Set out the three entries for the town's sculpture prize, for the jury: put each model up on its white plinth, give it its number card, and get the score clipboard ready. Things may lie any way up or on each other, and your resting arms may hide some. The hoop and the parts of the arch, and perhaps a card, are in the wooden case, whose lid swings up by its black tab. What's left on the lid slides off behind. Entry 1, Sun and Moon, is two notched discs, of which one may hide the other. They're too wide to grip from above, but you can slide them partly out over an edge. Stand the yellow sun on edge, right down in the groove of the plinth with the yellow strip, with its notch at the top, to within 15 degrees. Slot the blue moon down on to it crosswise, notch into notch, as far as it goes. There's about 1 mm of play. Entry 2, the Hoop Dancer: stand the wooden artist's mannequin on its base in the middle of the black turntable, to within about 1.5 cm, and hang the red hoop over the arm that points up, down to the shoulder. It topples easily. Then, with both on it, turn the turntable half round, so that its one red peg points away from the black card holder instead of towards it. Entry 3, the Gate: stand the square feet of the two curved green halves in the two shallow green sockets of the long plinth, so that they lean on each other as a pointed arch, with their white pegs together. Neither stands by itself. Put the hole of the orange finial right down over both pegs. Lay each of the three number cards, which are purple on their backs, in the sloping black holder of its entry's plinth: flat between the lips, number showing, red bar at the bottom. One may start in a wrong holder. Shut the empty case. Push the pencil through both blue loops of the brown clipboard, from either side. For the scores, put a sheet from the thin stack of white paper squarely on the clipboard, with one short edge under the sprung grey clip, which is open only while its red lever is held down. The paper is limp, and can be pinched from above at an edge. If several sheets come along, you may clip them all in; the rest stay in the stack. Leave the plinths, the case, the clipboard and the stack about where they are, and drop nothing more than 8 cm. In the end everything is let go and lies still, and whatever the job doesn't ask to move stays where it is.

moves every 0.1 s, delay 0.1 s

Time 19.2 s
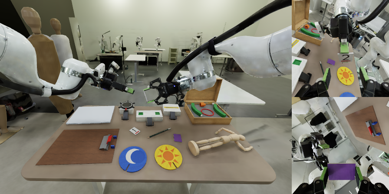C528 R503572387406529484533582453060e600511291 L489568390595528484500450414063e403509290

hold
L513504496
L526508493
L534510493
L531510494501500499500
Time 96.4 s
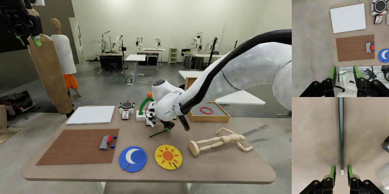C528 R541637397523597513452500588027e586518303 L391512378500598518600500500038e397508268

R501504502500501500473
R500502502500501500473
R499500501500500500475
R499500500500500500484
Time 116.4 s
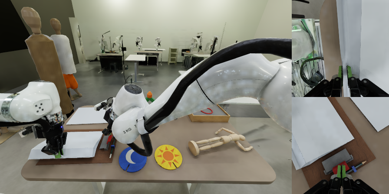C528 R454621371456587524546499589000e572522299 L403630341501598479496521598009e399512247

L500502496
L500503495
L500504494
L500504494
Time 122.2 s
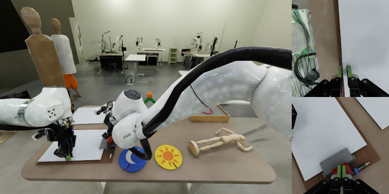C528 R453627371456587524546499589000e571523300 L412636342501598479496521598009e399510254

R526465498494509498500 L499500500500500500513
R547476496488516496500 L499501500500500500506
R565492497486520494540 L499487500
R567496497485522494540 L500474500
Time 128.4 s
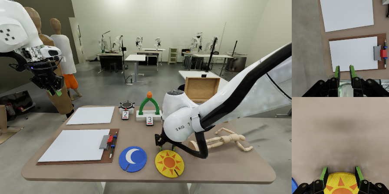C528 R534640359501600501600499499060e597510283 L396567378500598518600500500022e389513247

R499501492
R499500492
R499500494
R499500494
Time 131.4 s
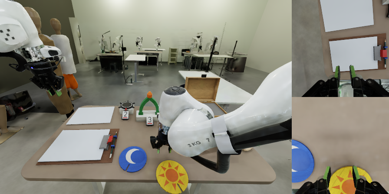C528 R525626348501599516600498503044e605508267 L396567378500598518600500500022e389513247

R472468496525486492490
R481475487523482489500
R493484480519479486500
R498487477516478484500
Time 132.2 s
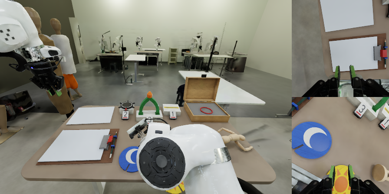C528 R515612333506576564573452549030e611510252 L396567378500598518600500500022e389513247

R520508467503477479500
R525511464501477479500
R529514464500479480500
R529515464499481481500
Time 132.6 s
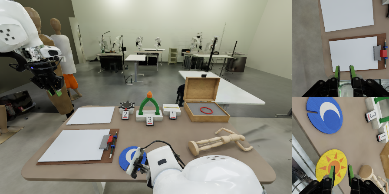C528 R524616319506571570534433566030e621513247 L396567378500598518600500500022e389513247

R522512473499486485500
R516509480499490489500
R506503491500495495500
R502501497
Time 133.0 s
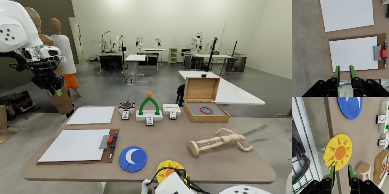C528 R532620309506570571507429570030e630515246 L396567378500598518600500500022e389513247

hold
hold
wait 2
R499509497511500498500
R499518494522500497500
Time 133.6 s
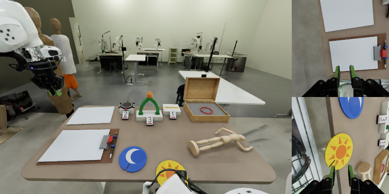C528 R532620308507569572507427568030e628515246 L396567378500598518600500500022e389513247

R498527490529500497500
R496526492528500498500
R494524492529500498500
R494522491523501499500e355524627
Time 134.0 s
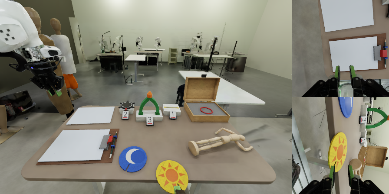C528 R533629305509537592502407537030e602512252 L396567378500598518600500500022e389513247

R493516494521500501500e373544606
R491518496526498500500e378567573
R495522502529498499500e387580538
R497518517521498499500e430557518
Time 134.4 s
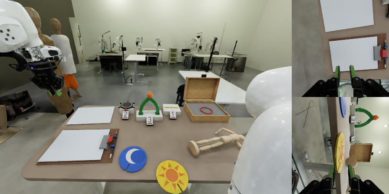C528 R532636304510508599500400508030e563522281 L396567378500598518600500500022e389513247

R499510527510499499500e477522509
R500496525
R500493515
R500501504
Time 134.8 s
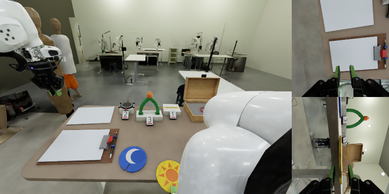C528 R532638313510500599500400500030e552532286 L396567378500598518600500500022e389513247

R500502506
R500500505500500501470
R500500502500499500470
R499500499500499500473
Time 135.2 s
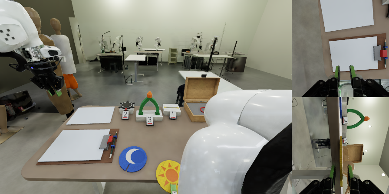C528 R533639314510500600500400500023e552532287 L396567378500598518600500500022e389513247

R499499500501499500481
R499499501500500500490
R500499501500500500494
R500500500500500500494
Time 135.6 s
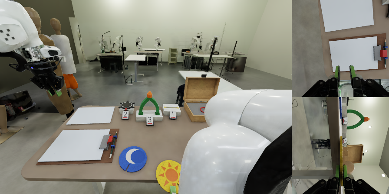C528 R533639314509500600500400500006e553531286 L396567378500598518600500500022e389513247

R500500500500500500494
hold
R499487496
R499475493
R499462496500500503494
R500462503499500505494
R499452514498500508494
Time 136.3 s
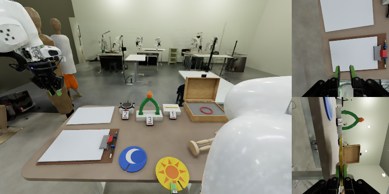C528 R531628313509500600503400499006e564523280 L396567378500598518600500500022e389513247

R497442519498499511494
R496432520499498512494e619475403
R497431519499498513494e614498408
R497429523497499516494e602515431
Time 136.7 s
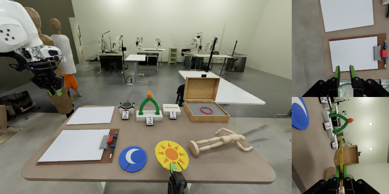C528 R530606319507502600517401501006e597511257 L396567378500598518600500500022e389513247

R496428527496499518494e587522453
R499435530495498524494
R500445533494499529494
R500451536494499532494
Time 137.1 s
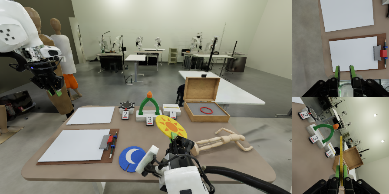C528 R529578330504509599547412506006e629518238 L396567378500598518600500500022e389513247

R500451535494500534494
R501459534493501534494
R502462534492501533494
R502467534491502533494
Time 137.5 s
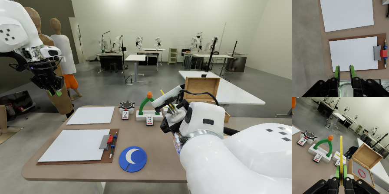C528 R529557346497522598587452513006e639523235 L396567378500598518600500500022e389513247

R503468533491503533494
R503472533489505533494e492495502
R503474533488506533494e490493504
R503476535488506532494
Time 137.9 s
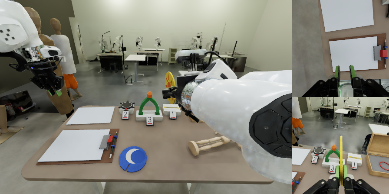C528 R531546358491532594599496511006e639523236 L396567378500598518600500500022e389513247

R503477535488506531494
R503480535486508530494
R504480535485509530494
R503482536484509530494
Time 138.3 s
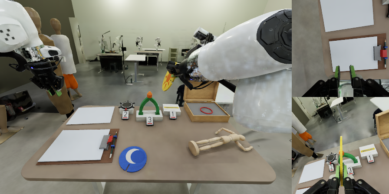C528 R534535374483545588588547493006e635518243 L396567378500598518600500500022e389513247

R505483537483509529494
R506484539482510528494
R504484539481511527494e485488529
R506487541479512525494e482488531
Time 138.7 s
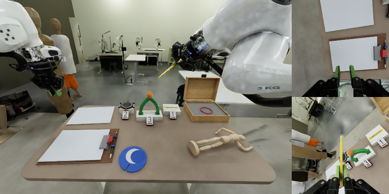C528 R537530388475556579563572469006e632514253 L396567378500598518600500500022e389513247

R507488543478512524494
R508490546477512523494
R508492547476512522494
R510497550473512520494
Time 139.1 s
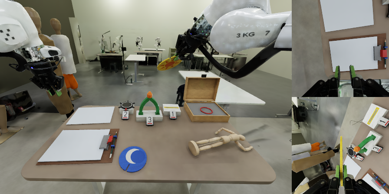C528 R541526406467569564527572436006e624510267 L396567378500598518600500500022e389513247

R511498553472512518494
R514508557471510515494
R514513556473508512494
R508509537484503506494
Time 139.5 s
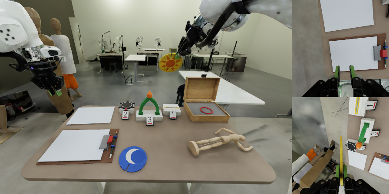C528 R547529427458581540497543410006e606511288 L396567378500598518600500500022e389513247

R509519532486500504494
R513530529481501506494
R515528528486500504494
R507537524491498501494
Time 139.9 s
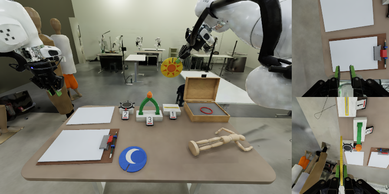C528 R555543444452586519492517402006e591523314 L396567378500598518600500500022e389513247

R502539511490498502494
R515561510490498502494
R517571512494498502494
R503564497497499501494
